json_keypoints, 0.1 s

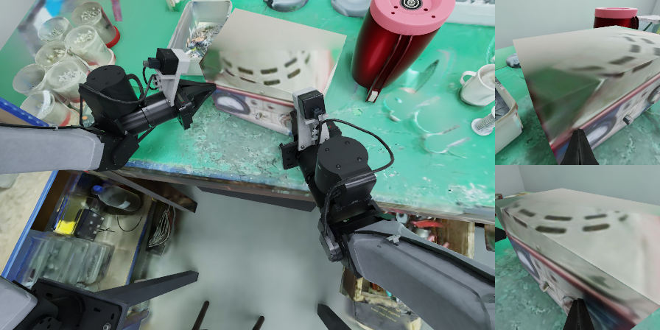R 441 -52 111, 86 45 -24, 46 -89 2, 0. L 485 132 113, 70 -68 -22, -70 -71 0, 0. Camera 193 -56 517, 32 17 -93, 21 -97 -10
{"right": {"points": [338.1, -105.1, 140.6, 436.8, -42.7, 111.2, 446.1, -60.4, 111.6]}, "left": {"points": [401.8, 213.8, 139.2, 478.3, 124.6, 112.9, 492.3, 138.8, 112.9]}}

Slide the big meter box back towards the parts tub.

{"right": {"points": [366.4, -142.0, 144.5, 466.3, -80.3, 117.5, 475.4, -98.1, 118.2]}, "left": {"points": [398.4, 198.1, 137.3, 486.1, 120.2, 110.0, 498.1, 136.3, 110.2]}}
